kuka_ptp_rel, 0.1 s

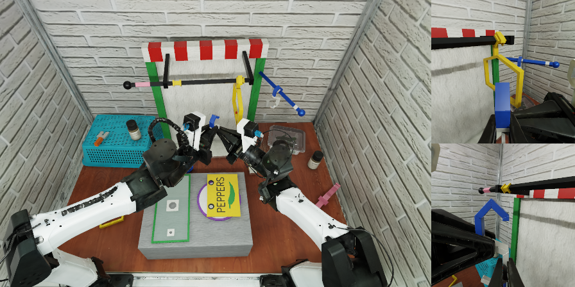R joints 22 76 46 48 -32 6, 346 -73 384, 56 79 26, 80 -59 5, 5. L joints -53 84 71 17 -17 1, 331 -49 408, 81 -59 5, -59 -81 0, 12. Camera -115 -57 903, 62 0 -78, 0 -100 1

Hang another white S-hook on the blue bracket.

R: PTP_REL {A1 -0.04, A2 0.07, A3 -0.03, A4 0.24, A5 -0.08, A6 -0.03}
R: GRIP(0.0)
L: PTP_REL {A1 0.05, A2 -0.01, A3 -0.21, A4 0.37, A5 0.21, A6 0.20}
L: GRIP(24.9)
